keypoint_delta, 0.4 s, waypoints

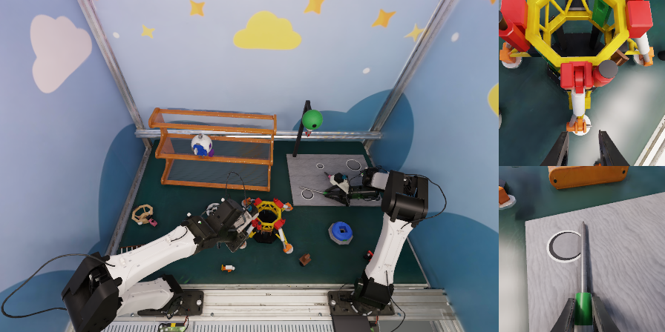R 365 861 561, -80 53 28, 32 -1 95, 16. L -7 763 330, 46 82 34, 63 -3 -78, 31. Camera 882, 2 77 64, 100 -2 0

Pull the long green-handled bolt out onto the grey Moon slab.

R499502498492498481505498520 L500500500503500496497500503
